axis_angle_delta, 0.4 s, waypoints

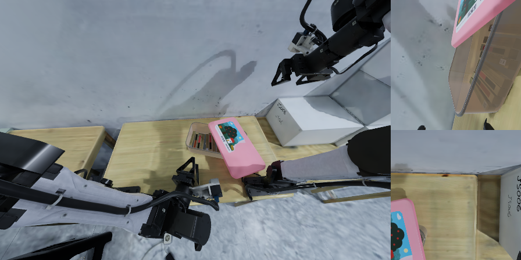R 273 -349 297, 43 3 -90, 3 -100 -2, 92. L 74 -9 108, 91 -39 -14, -24 -22 -95, 42. Camera -82 0 531, 59 -5 -81, -7 -100 0

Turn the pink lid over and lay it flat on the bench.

left position: -7.8 -13.6 -3.7; rotation: 0.62 -0.63 -0.47 24.4; gripper: 4.2
